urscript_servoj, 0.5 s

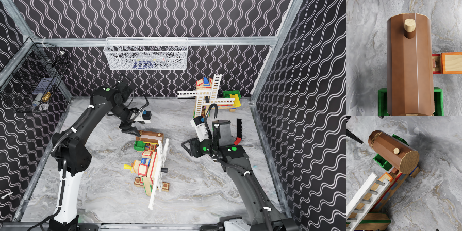R joints 10 68 53 -31 -36 1, 302 -157 212, 46 68 -58, 52 -73 -44, 46. L joints -15 132 134 -85 30 78, 408 59 166, -8 -49 -87, -98 17 -1, 66. Camera -101 -108 914, 62 1 -79, 1 -100 -1
servoj([0.1662, 1.1870, 0.9326, -0.5331, -0.6325, 0.0193]) # right
rq_move(130) # right
servoj([-0.2545, 2.3105, 2.3438, -1.4805, 0.5198, 1.3672]) # left
rq_move(76) # left

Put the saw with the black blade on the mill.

servoj([0.1291, 1.3198, 1.0285, -0.6605, -0.4084, 0.2776]) # right
rq_move(127) # right
